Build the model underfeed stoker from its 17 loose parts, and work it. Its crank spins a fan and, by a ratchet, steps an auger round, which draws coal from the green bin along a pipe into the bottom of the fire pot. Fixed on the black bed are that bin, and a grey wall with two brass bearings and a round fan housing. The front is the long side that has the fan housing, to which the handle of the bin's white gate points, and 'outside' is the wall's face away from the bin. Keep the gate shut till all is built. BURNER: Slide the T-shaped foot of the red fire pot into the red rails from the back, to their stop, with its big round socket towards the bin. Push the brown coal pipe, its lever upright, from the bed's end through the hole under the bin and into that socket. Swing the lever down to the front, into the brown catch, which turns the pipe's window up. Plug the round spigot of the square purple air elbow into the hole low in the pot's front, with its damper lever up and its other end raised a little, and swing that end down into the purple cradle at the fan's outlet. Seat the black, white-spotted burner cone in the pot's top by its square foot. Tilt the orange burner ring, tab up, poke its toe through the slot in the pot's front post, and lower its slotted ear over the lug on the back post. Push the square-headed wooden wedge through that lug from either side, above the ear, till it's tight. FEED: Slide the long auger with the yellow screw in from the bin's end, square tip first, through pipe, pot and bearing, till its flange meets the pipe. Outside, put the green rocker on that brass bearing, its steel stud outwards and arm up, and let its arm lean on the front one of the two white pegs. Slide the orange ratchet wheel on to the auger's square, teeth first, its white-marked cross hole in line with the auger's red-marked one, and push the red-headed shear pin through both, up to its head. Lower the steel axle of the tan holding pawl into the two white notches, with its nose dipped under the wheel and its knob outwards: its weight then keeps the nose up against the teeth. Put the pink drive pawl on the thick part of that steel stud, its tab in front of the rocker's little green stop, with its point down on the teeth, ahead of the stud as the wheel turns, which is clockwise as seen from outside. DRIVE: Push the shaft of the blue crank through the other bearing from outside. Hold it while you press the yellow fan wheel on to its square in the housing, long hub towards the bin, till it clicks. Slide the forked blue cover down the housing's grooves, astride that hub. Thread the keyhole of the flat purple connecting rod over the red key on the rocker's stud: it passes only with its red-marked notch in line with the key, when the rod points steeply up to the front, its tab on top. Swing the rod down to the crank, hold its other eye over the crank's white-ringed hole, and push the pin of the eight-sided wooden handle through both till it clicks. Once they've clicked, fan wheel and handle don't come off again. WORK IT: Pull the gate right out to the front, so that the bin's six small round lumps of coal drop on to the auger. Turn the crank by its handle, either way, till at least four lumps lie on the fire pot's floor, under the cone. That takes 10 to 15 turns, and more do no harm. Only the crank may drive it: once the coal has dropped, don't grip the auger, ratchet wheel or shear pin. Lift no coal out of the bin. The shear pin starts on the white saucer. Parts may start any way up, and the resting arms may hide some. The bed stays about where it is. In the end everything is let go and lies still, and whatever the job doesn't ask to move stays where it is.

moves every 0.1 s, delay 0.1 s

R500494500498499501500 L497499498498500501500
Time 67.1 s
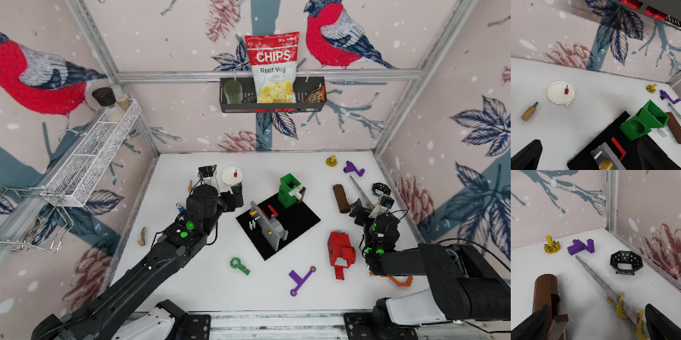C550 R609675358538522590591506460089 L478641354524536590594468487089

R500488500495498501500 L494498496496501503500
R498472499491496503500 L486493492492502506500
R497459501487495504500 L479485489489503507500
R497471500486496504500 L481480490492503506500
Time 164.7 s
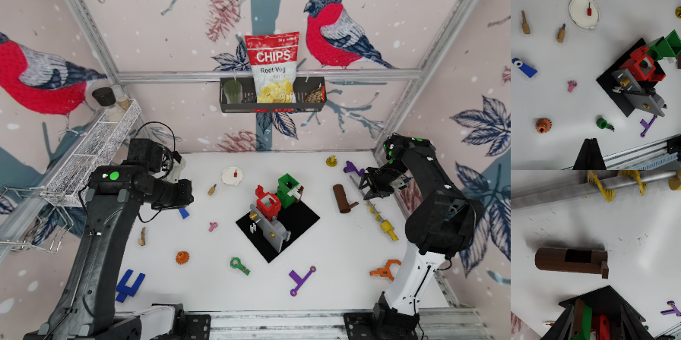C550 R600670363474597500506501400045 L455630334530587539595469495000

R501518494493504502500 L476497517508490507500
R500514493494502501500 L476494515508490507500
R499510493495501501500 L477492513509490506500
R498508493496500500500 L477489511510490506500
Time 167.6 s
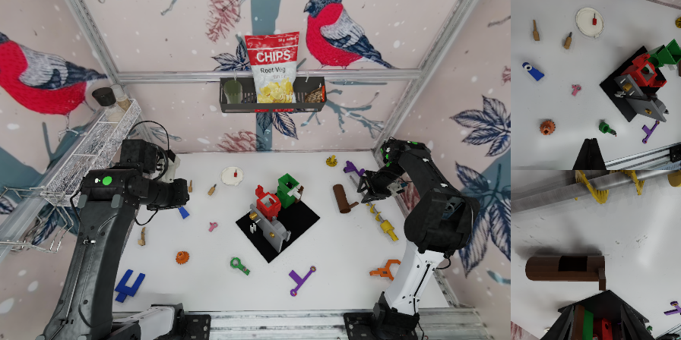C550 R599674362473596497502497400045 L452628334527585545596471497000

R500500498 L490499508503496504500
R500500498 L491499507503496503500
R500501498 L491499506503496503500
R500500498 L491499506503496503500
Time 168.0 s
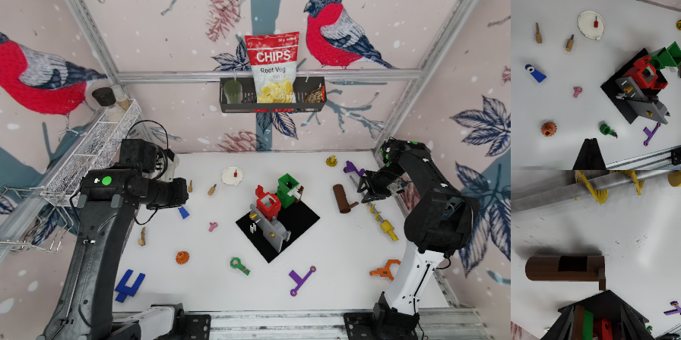C550 R599674362473596497502497400045 L452628335527585546596471497000

R500501498 L492499506502496503500
L492499506502496503500
L492499506502497503500
L492499506502497503500
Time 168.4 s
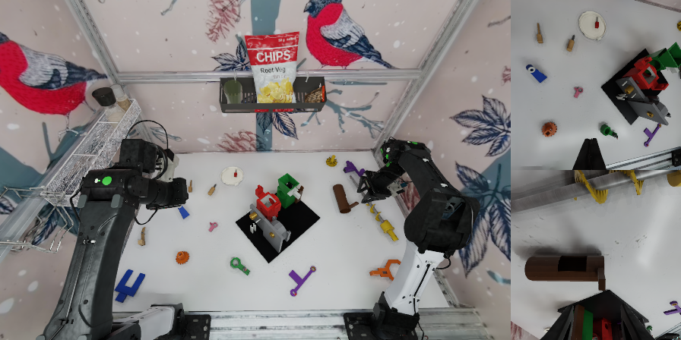C550 R600674362473596497502497400045 L451628335526585546596472498000

L493499506502497502500
L493499506502497502500
L492499506502497503500
L492499506502497503500
R499504498 L492499506502497503500
R499507498 L492499506502497503500
R498512498 L492499506502497503500
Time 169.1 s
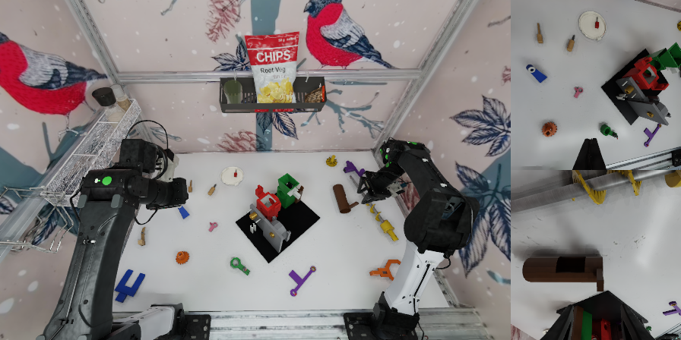C550 R599675361473596495503496400045 L451628335526585546596472498000

R499513502 L492499506502497503500
R499512504503500500500 L492499506502497503500
R500506507505500499500 L492499506502497503500
R501504508505500499500 L493499505502497502500
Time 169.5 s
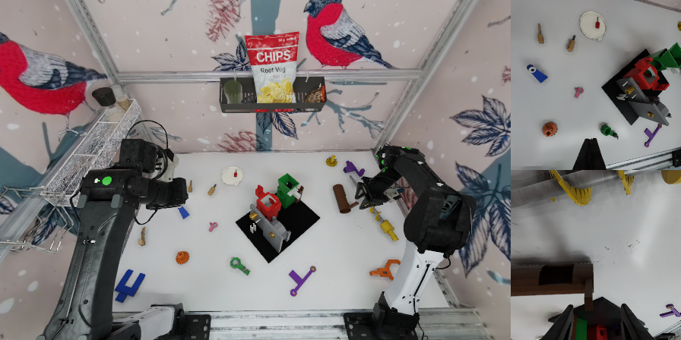C550 R598680359473596491503492400045 L451628335525585547596473499000

R500503508505500499500 L495499504502498501500
R500503507505500499500 L498499503
R500503506505500499500 L499500502
R500502507505500499500
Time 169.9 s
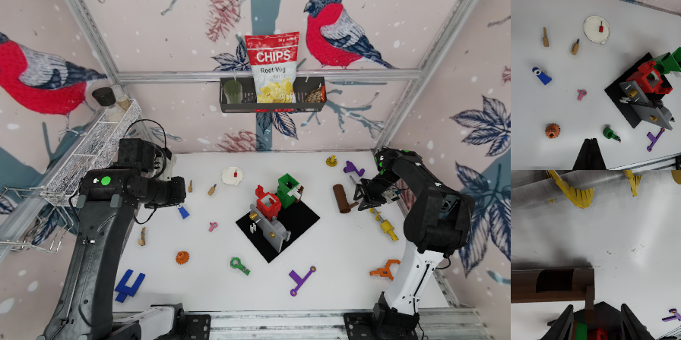C550 R598683359473596491503492400045 L450628336523584548596474500000

R500499508505500499500
R500496508505500499500
R501496507505500500500
R501496506504500500500
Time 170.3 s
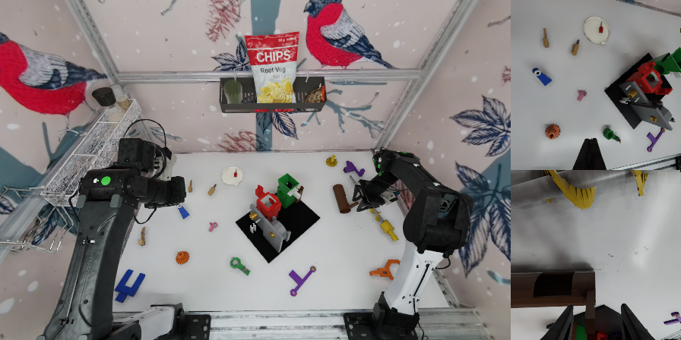C550 R598684359473596492503493400045 L450628336523584548596474499000

R501495505504500500500
R501495506504500500500
R501495506504500500500
R501495505504500500500
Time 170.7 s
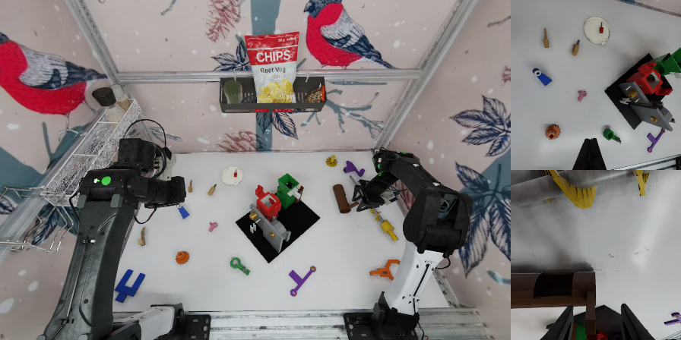C550 R598684359473596492503493400045 L450628336523584548596474500000

R501495506504500500500
R501495505504500500500
R501495505504500500500
R501495506504500500500
R501495506504500500500
R501495505504500500500
R502492508506500499500
R502490510507500499500
R502490510507500499500
R502491509507500499500
R501493506505500500500
R501496503502500500500
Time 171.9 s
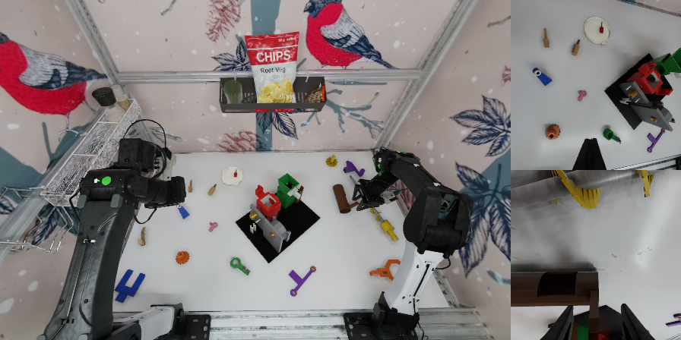C550 R598684360473596494503495400045 L450628336523584548596474500000

R501496502
R501496502
R501496502
R501496502
R501496502
R501496502
R501496502
R501497502
R501497502
R500497502
R501497502
R501497502
R501497502
R500496502
R501497502
R501497502
R501497502
R501497502
R500497502
R501495503502500500500
R501494503503500500500
R501494503503500500500
R500494503
R500497502
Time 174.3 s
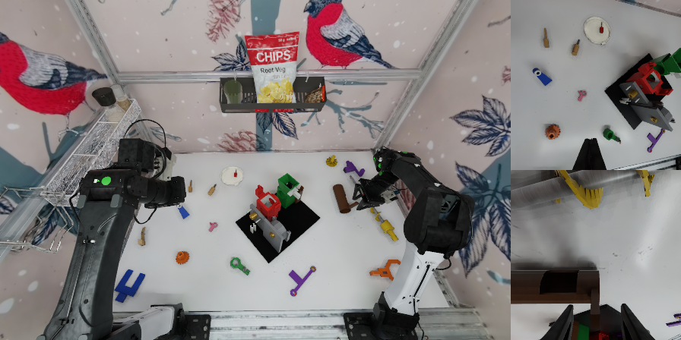C550 R598683360474596495503496400045 L450628336523584549596474500000

R500501501500500500500
hold
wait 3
R500501501500500500460
R500501501500500500460
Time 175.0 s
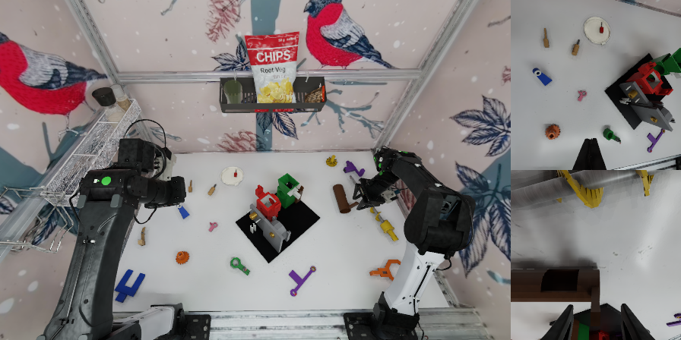C550 R598683360474596495503496400035 L450628336523584549596474500000

R500501501500500500475
R500501501500500500493
R500501501500500500493
R500501501500500500493
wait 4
R501492505502500500493
R502483508504500500493
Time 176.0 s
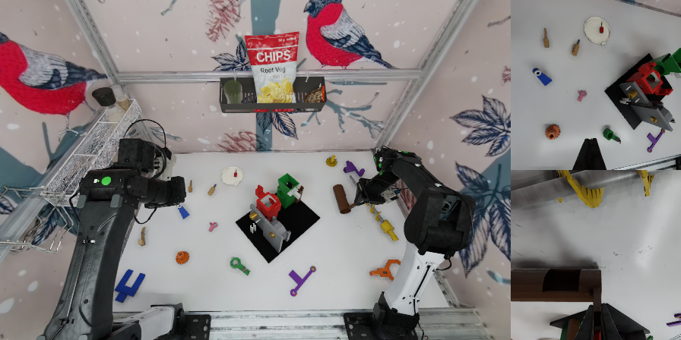C550 R598683361474596495503496400008 L450628336523584549596474500000

R501473506505500499493
R500468501504500500493
R499473496
R499475494
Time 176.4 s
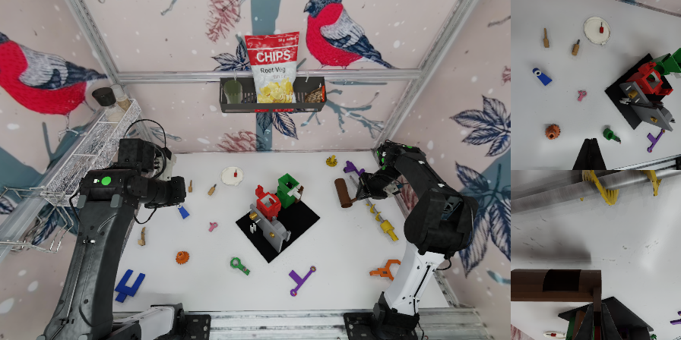C550 R599677364475597500503501400008 L450628336523584549596474500000

R498482494
R498486494
R498493494500500500493
R499496495499500501493
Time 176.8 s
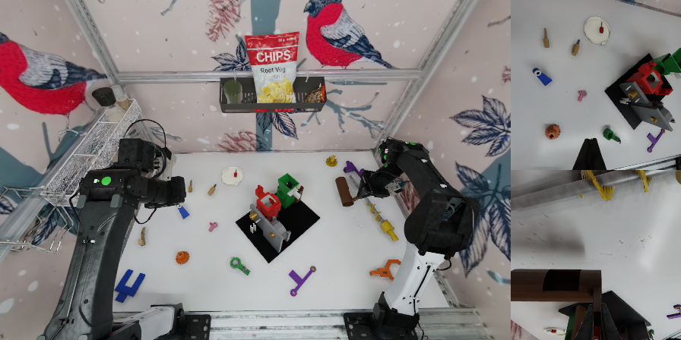C550 R598674363474597499503500400007 L450628336523584549596474500000

R499499495
R498501494498500501493
R498504494497500501493
R498507493496500501493
R498507493496500501493
R498507493497500501493
R498507493497500501493
R498506493497500501493
